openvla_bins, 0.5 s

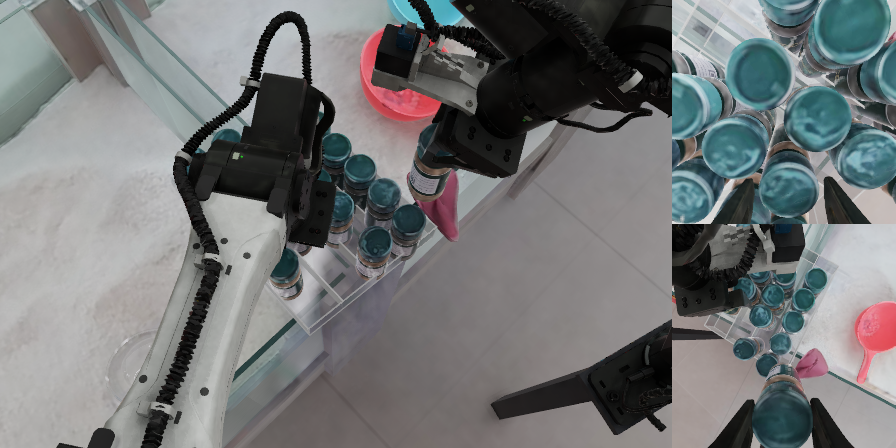R 98 -81 580, -43 18 88, 32 -88 34, 39. L -51 -11 703, 4 8 100, 98 17 -6, 48. Camera 771, 0 -35 -94

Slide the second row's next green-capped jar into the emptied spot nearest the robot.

128 128 128 128 128 128 77 130 126 117 127 130 126 79
